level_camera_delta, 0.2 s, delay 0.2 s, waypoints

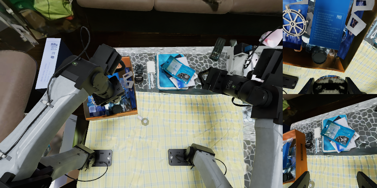R 238 422 222, -21 73 65, 95 32 -6, 73. L -107 509 185, 10 99 12, 87 -15 47, 47. Camera 698, 0 93 36, 100 0 0

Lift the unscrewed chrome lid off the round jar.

R443522488512498570499 L535494503544547454493
